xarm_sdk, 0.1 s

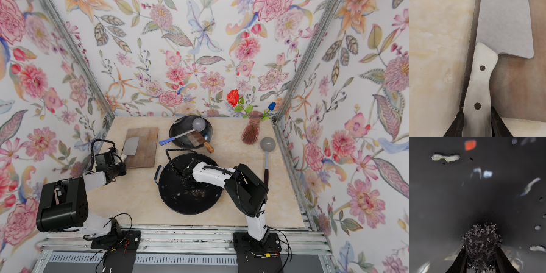R 242 -20 28, 20 1 -98, 6 -100 0, 31. L 343 390 33, 64 14 -75, 21 -98 0, 28. Camera -124 -72 875, 64 0 -77, 1 -100 1
right.set_servo_cartesian([242.1, -20.2, 28.1, 179.8, -11.5, 3.7])
right.set_gripper_position(281)
left.set_servo_cartesian([342.5, 389.9, 32.6, -179.7, -41.0, 11.7])
left.set_gripper_position(254)

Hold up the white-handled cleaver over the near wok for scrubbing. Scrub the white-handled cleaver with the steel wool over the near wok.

right.set_servo_cartesian([245.7, -18.9, 68.4, 180.3, -11.8, 4.6])
right.set_gripper_position(0)
left.set_servo_cartesian([349.8, 382.1, 88.3, -181.9, -45.8, 11.4])
left.set_gripper_position(0)
